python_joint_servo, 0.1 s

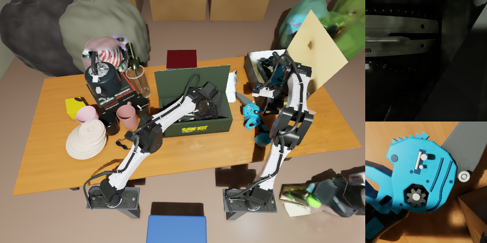R joints -19 126 124 -88 -16 -94, 413 -394 147, 10 27 -96, 97 -26 3, 91. L joints -46 148 141 -61 6 -54, 399 -129 67, 20 -34 -92, 9 -93 36, 69. Camera -190 -26 978, 52 3 -85, 2 -100 -2
right.servo_j([-0.332, 2.196, 2.163, -1.541, -0.275, -1.640])
right.gripper.move(0.091)
left.servo_j([-0.795, 2.578, 2.466, -1.070, 0.099, -0.939])
left.gripper.move(0.069)

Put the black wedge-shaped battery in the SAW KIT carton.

right.servo_j([-0.310, 2.189, 2.056, -1.475, -0.273, -1.608])
right.gripper.move(0.092)
left.servo_j([-0.800, 2.588, 2.452, -1.027, 0.102, -0.926])
left.gripper.move(0.028)
